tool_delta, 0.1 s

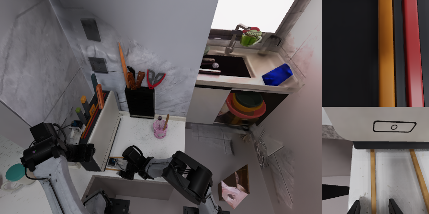R -191 837 242, -72 69 8, 10 -1 100, 37. L -303 618 255, 4 89 45, 100 -1 -6, 80. Camera 851, 2 78 62, 100 -3 0

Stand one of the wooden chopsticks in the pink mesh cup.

R490497501500497501499 L527499485502514505458
